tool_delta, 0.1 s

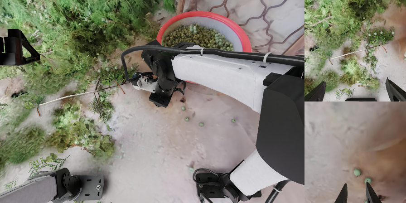R 31 512 231, -11 99 1, 38 3 92, 27. L -299 253 217, 0 89 45, 100 -2 3, 92. Camera 564, 1 91 41, 100 -1 0

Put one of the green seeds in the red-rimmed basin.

R502499494499505494501 L500500500
